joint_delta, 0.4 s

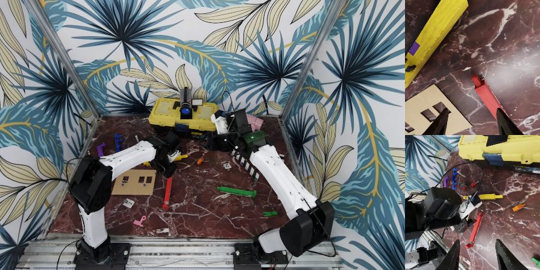R joints 23 83 83 -45 -26 24, 333 -85 287, 40 65 -65, 31 -76 -58, 39. L joints -35 111 84 -57 -4 -1, 323 94 71, 11 1 -99, -55 -83 -7, 56. Camera -109 -63 898, 62 -1 -79, 0 -100 2

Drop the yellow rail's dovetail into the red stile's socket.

R500500500500500500501 L558596673397520799501
